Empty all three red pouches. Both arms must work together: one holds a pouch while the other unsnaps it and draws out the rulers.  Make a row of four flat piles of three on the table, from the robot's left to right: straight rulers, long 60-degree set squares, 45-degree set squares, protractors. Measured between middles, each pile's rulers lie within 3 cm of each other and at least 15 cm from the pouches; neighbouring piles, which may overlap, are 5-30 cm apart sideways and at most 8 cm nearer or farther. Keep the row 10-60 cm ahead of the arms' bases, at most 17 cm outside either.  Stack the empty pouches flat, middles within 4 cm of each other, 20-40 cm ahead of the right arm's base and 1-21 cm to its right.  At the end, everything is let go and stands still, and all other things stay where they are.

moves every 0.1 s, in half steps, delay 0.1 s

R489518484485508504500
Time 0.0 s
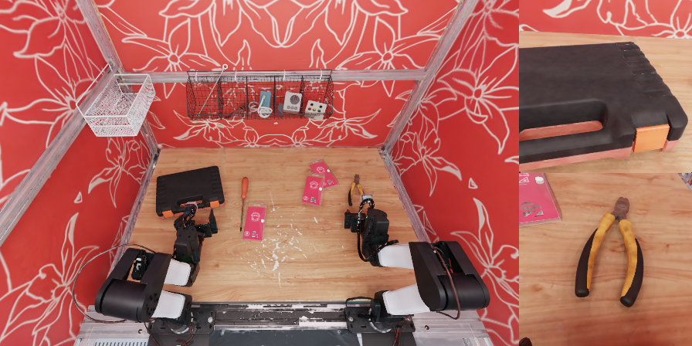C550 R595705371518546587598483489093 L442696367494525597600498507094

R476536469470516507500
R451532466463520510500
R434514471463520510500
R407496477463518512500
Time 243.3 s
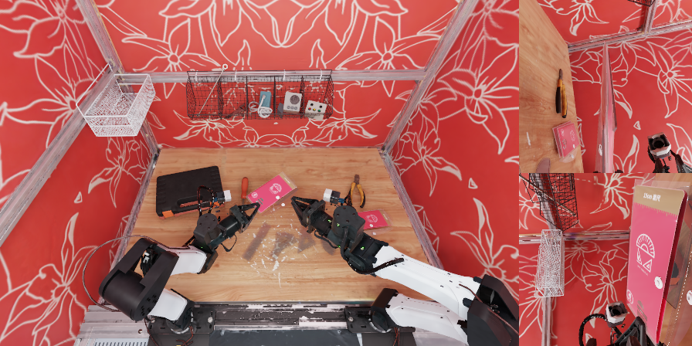C550 R524662358437514576510599490019 L496673360577499563512402484009

R491546546506502505500
R494494525513500510500
R495466516518500513500
R496480509513500510500
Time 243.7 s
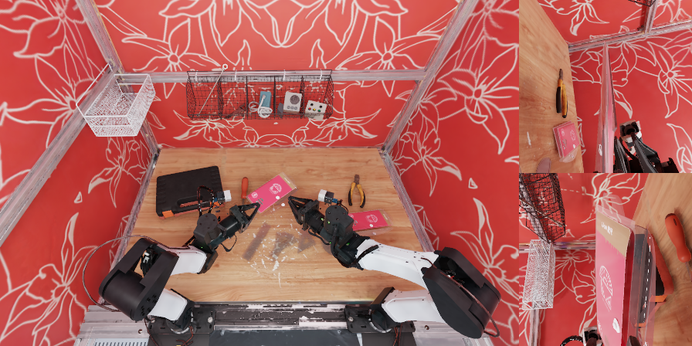C550 R523668363438511577508599492019 L496674360577499563512402484009

R494506508508500506500
R496538509500500500500
R496556509494500495500
R493538512
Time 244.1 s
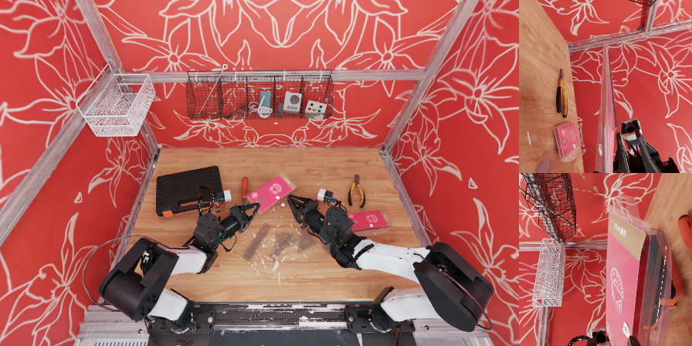C550 R523670364437509577507600494019 L496674360577499563512402484009

R492516514
R490502517 L501502498503500502500
R488498519 L501506498505500506500
R488496519 L501502498513500512500
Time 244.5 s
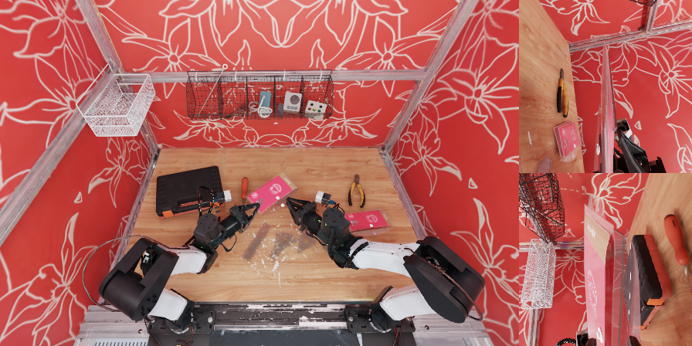C550 R522674365437511577508599492019 L496674360577500563513402484009

R491494516 L500498500520500517500
R493492512 L501492498524500521500
R493490512 L501490498526500522500
R493490512 L502486497526500519500
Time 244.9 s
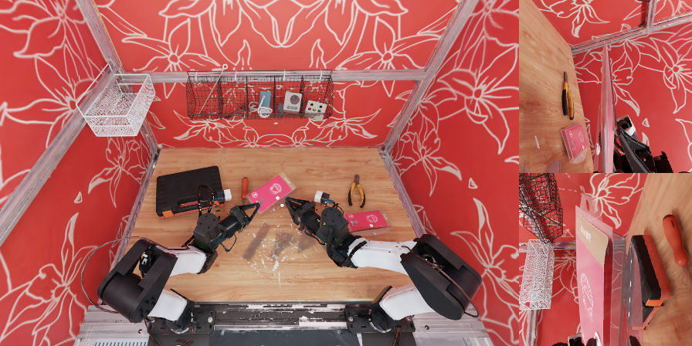C550 R521674365437512577509599492019 L496673359578500563520405475009

R493492512 L505486496522500517500
R496494509 L504490498516500512500
R498498506 L504496498510500507500
L504498498506502505500
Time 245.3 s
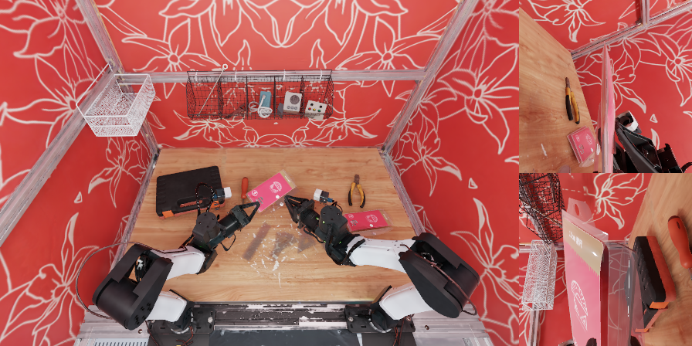C550 R521673366437511577508599493019 L496671359578499563525409468009

L505500496
L504500498
L504500498
L504500498
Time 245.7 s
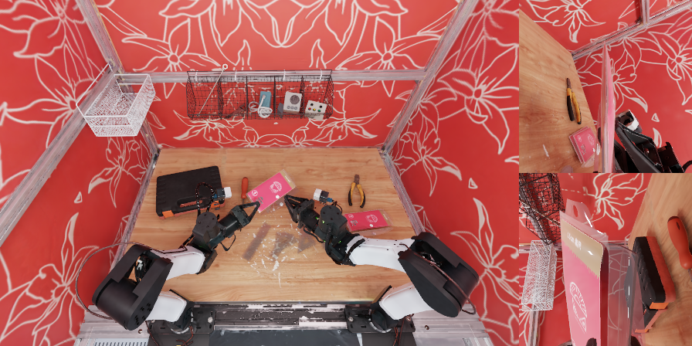C550 R521673366437511577508599492019 L496671359578499563526409467009

L504500498
L504500498
hold
hold
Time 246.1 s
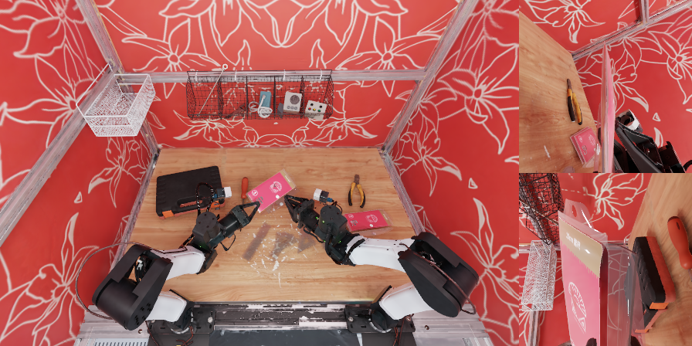C550 R521673367437511577508599492019 L496671359578499563526410466009

L499500502485500484500
L498500503470502470500
L498504503462502461500
L499508502458502459500
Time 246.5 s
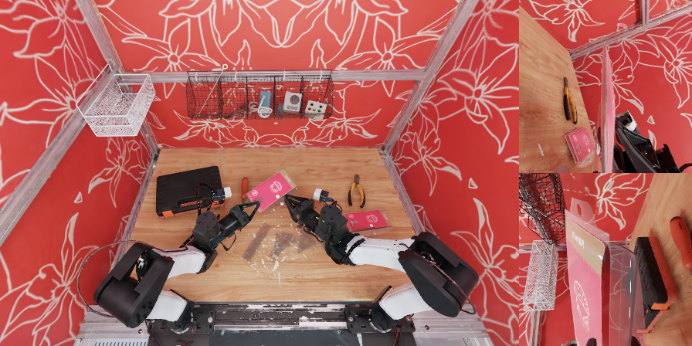C550 R520673367437510577507599493019 L497671360578499563521406472009

R501504498 L497512500458502459500
R500506497 L494514498458502459500
R500506497 L494522495461500466500
R500506497 L495528494463500472500
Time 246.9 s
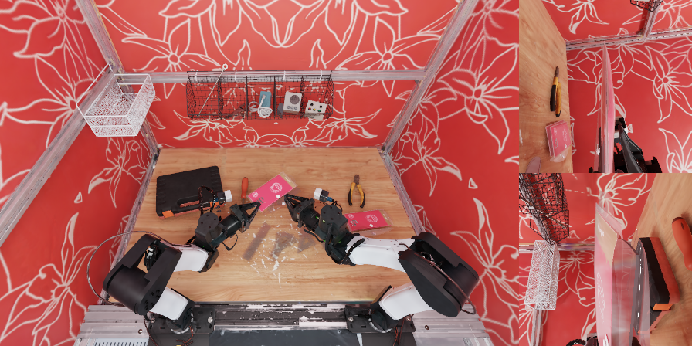C550 R520672367437510577507600494019 L497675361577498563503400494009

R500508497 L493522492474500481500
R500506497 L495518494482500487500
R501506498 L493514492489500492500
R501506498 L493512492492500494500
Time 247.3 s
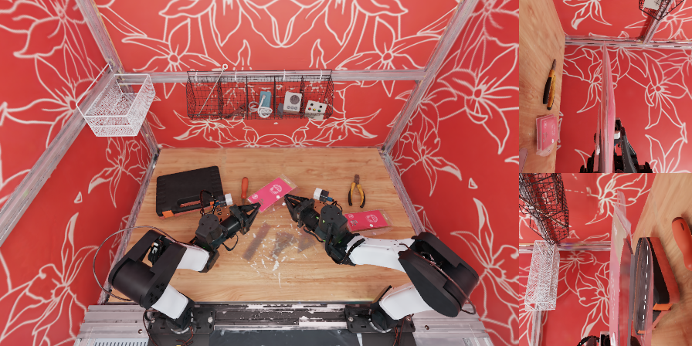C550 R520672367437510577507600493019 L497676361577498563496400502009

R501506498 L493510492494500495500
R501506498 L493510492495500496500
R503504500 L495508494
L497504498
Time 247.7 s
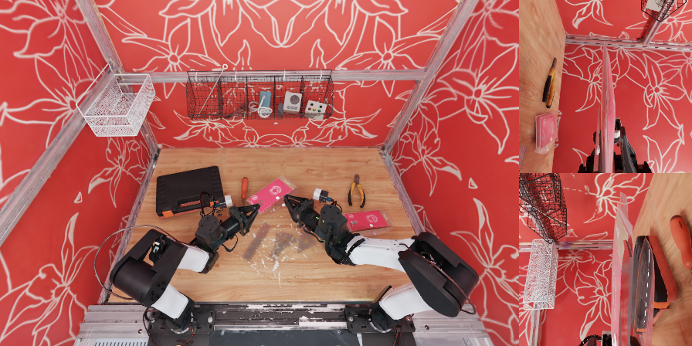C550 R520673366437511577508599493019 L496677360577498564494400505009

hold
hold
hold
R502502501502502501495
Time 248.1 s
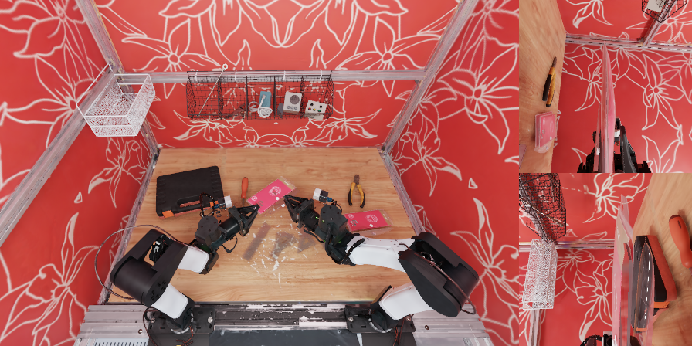C550 R520673366437511577508599493019 L496677360577498563494400505009

R502502501503500502495
R502508501502502501492
R500516503500502500493 L500504500
R499514502500500500495 L500504500
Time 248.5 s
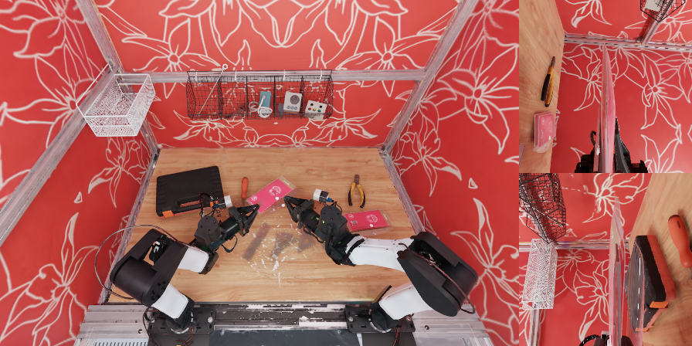C550 R520674366437511577508599493009 L496677360577498563493400505009

R502510504500502500495 L500504500
R509510492498500499500 L501504498
R517510480497500498500 L501504498
R530516463494500495500
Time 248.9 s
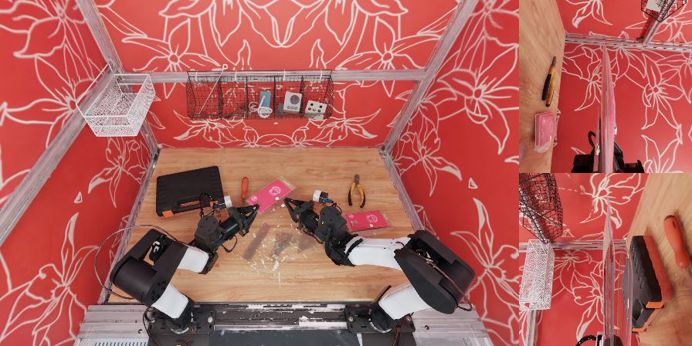C550 R521676366437512577509599492001 L496678360578499562494400506009

R541520448490500493500
R557508430492500494505 L496496505
R567498418495500496500 L496496505
R560486427500500500500 L496496505
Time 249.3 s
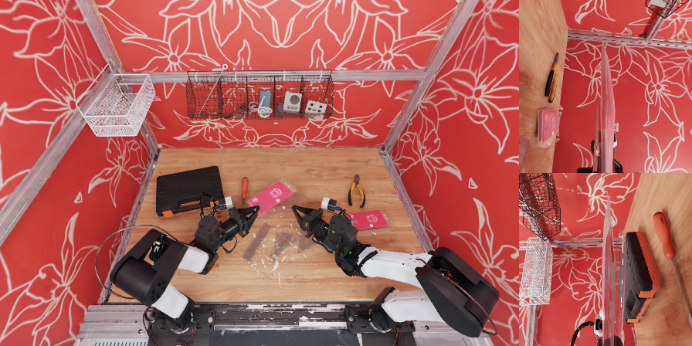C550 R530675355437513577509599490001 L496678360578499563494400505009

R545474444505500504500 L500498503
R520488473
R508504489
R501512498
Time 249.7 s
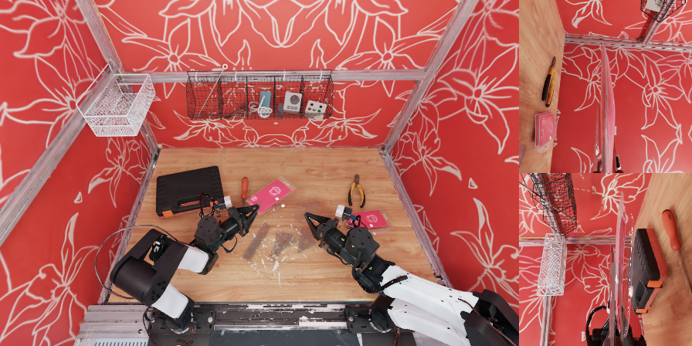C550 R535671349437509577506600494001 L496677360577498563493400505009

R500510497
R500506497
hold
hold
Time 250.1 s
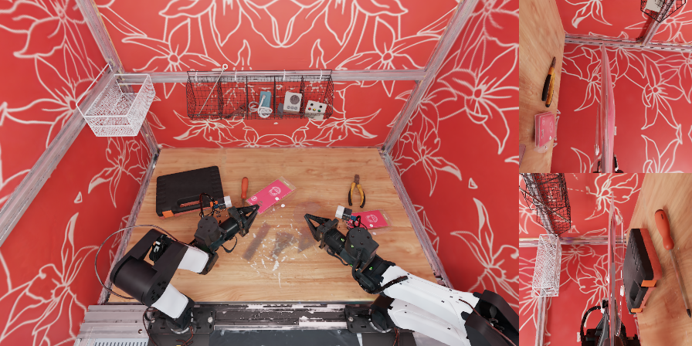C550 R535672348438511577508599492001 L496677360577498563494400505009

hold
hold
hold
hold
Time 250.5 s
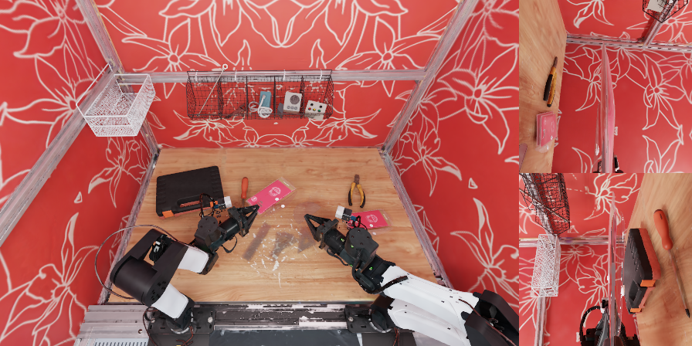C550 R535672348438511577508599492001 L496678360577499563494400505009

hold
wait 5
R492538474491476486500
R485578446478452469500
R518614436470440453500
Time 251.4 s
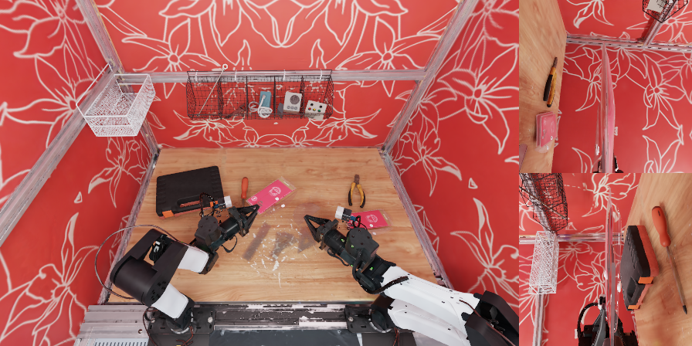C550 R536675347433516573512599490001 L496678360577499563494400505009

R548634429465434444500
R587630438464438445500
R602618437461440448500
R601574469469450462500
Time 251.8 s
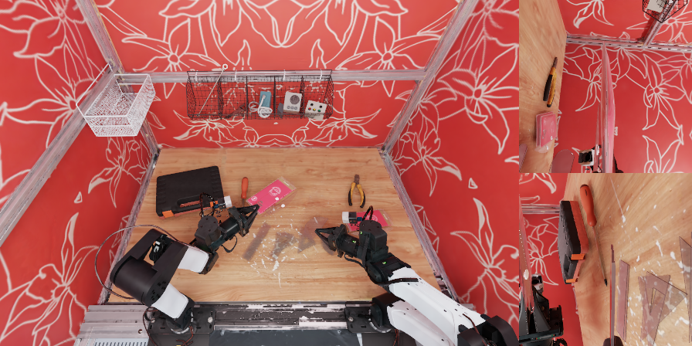C550 R552694343431547555542588477001 L496678360577499563494400505009

R592542497478460473500
R555536494485466486500
R524538485491472496500
R496534472494478501500
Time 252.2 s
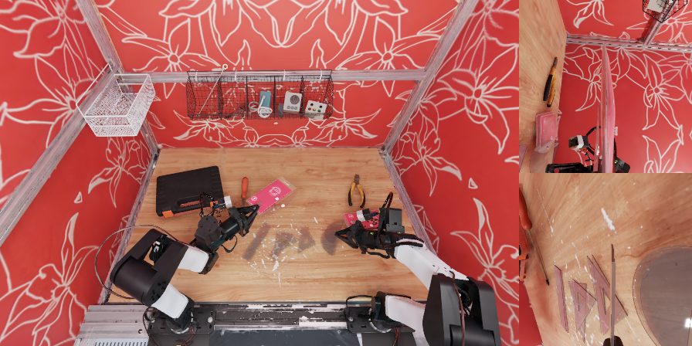C550 R566703345433562540555578471001 L496678360577499563494400505009

R491532476492486504500
R492518481494490505500
R492512487495494506500
R493502492498496506500
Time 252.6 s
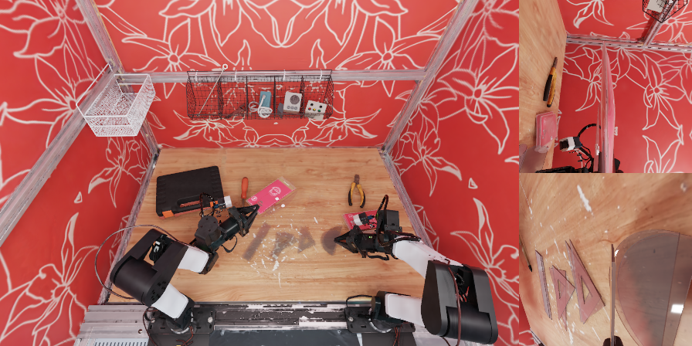C550 R565707343432564535557577472001 L496678360577499563494400505009

R493500492498496506500
R493500492498496506500
R494500495498496506500
R494500495496498505500
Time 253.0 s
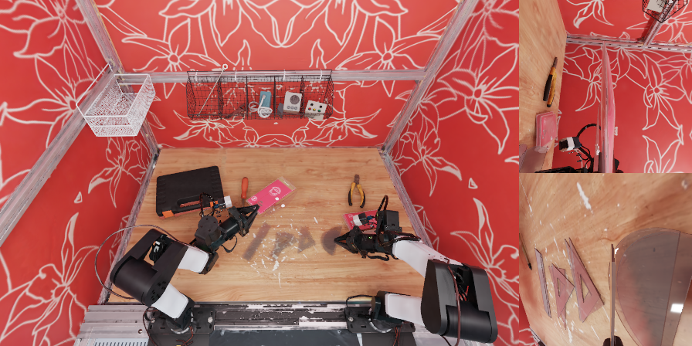C550 R565707342431563535557578473001 L496678360577499563494400505009

R496500495
R498500496
hold
hold
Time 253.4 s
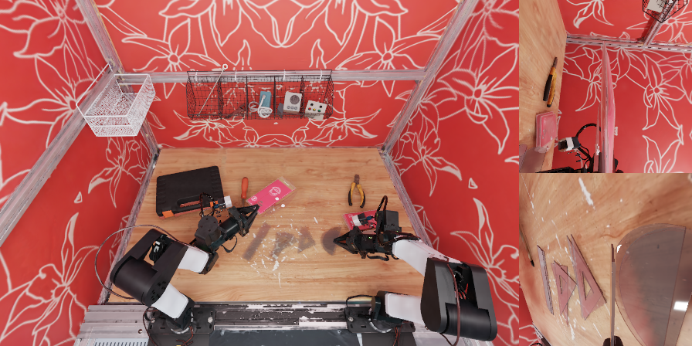C550 R564707342429562534556578472001 L496678360577499563494400505009

hold
hold
hold
hold
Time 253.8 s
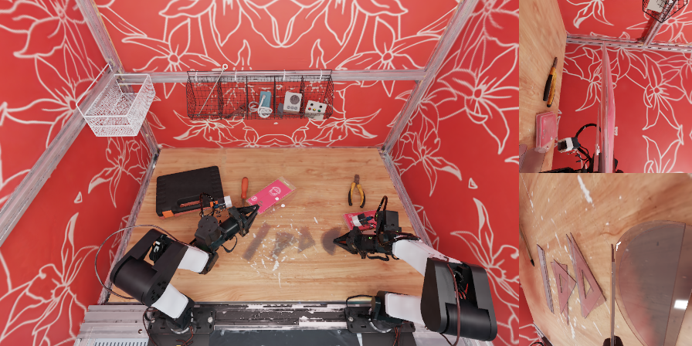C550 R564707342429562534555578472001 L496678360577499563494400505009

hold
R500500500500500500522
R500500500500500500522
R500500500500500500514
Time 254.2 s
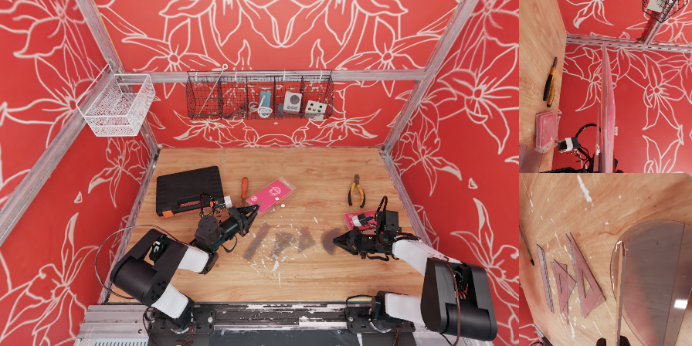C550 R564707342429562534555578472021 L496678360577499563494400505009

hold
hold
hold
R497502490500494500500
R494502481497490500500
